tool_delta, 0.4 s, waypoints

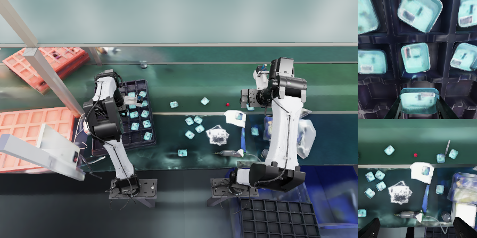R 302 624 431, -1 90 44, 100 1 1, 95. L -275 851 515, 6 100 -2, 18 -3 -98, 44. Camera 929, 1 87 49, 100 -1 0

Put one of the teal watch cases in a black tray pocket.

R500500500 L483503503503493498456
